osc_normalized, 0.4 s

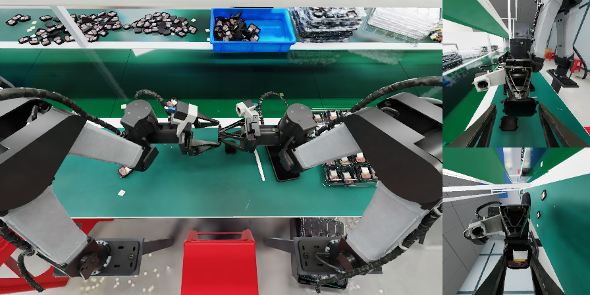R 293 -12 134, 0 100 0, -3 0 -100, 35. L 297 11 138, 0 -100 -2, -100 0 2, 66. Camera 57 -2 562, 42 -1 -91, 0 -100 1

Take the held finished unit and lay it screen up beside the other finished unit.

[0.000, 0.000, -0.002, 0.000, 0.000, 0.000, 1.00, 0.002, 0.001, -0.002, 0.000, 0.000, 0.000, -0.43]
